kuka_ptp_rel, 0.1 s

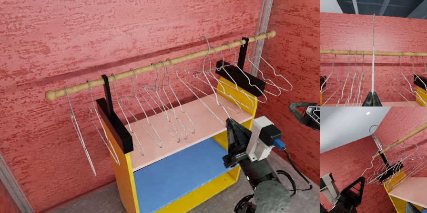R joints -6 62 76 26 -52 63, 267 -192 587, 55 75 38, 81 -36 -46, 70. L joints -61 92 97 39 -48 33, 307 11 596, 88 -7 46, -9 -99 4, 2. Camera -2 351 952, 73 -37 -57, -47 -88 -3

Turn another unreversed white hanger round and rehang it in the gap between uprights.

R: GRIP(70.0)
L: PTP_REL {A1 -0.81, A2 -5.38, A3 -3.15, A4 -5.66, A5 2.44, A6 -3.47}
L: GRIP(0.0)
